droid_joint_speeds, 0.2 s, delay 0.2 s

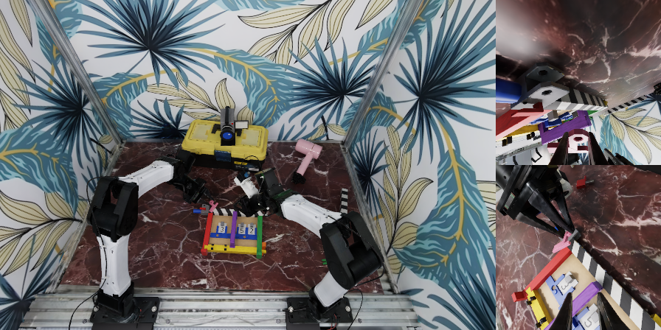R joints 28 93 55 -13 -28 1, 320 -42 116, 26 68 -69, 67 -64 -38, 21. L joints -18 121 88 -51 41 -69, 359 71 71, -14 -64 -75, 77 -55 32, 17. Camera -109 -63 898, 62 -1 -79, 0 -100 2

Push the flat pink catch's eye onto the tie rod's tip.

[0.16, -0.08, -0.16, 0.34, 0.20, 0.85, 0.76, 0.00, 0.01, 0.02, -0.04, -0.02, 0.02, 0.98]
